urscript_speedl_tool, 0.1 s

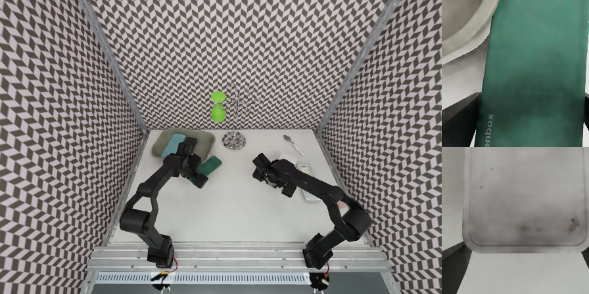R 247 778 420, 24 91 33, 82 0 -58, 81. L -132 793 475, 26 91 32, 77 0 -64, 68. Camera 877, 0 77 64, 100 1 0

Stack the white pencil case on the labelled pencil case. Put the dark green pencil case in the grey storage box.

speedl(in_tool([0.037, 0.100, 0.015, 0.15, 0.01, -0.29]), a=5) # right
rq_move(71) # right
speedl(in_tool([-0.033, 0.017, 0.063, 0.00, 0.00, 0.00]), a=5) # left
rq_move(173) # left
